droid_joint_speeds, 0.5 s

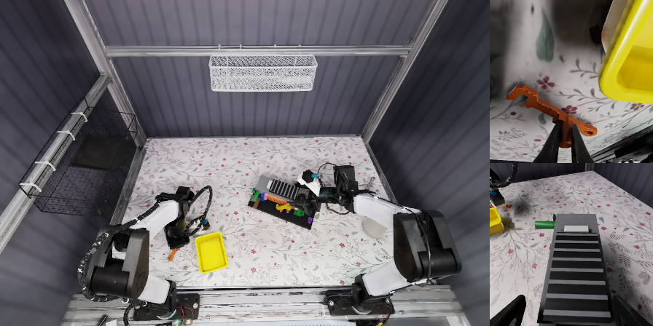R joints 5 88 44 -5 -52 -42, 334 -137 122, 33 83 -46, 93 -38 -2, 87. L joints -10 85 45 -59 -10 55, 191 302 33, -12 20 -97, -91 -41 2, 13. Camera -123 62 872, 63 -1 -78, -2 -100 0

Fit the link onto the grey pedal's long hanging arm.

[0.01, 0.01, 0.01, -0.02, 0.01, -0.01, 0.08, -0.45, -0.15, 0.18, -0.10, -0.24, -0.34, 1.00]
